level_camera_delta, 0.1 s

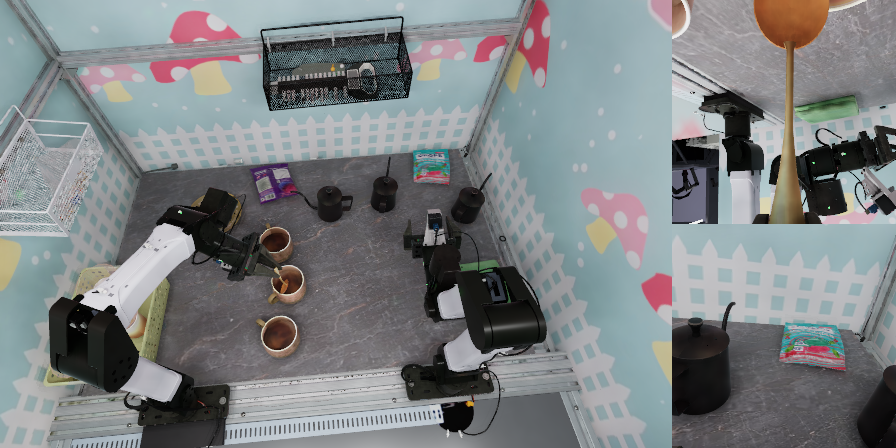R 228 792 521, 3 10 99, 99 -15 -1, 94. L -150 733 357, 75 65 -11, 23 -9 97, 16. Camera 933, -2 84 55, 100 2 0

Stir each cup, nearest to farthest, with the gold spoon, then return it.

R500500500 L501513519507501498484
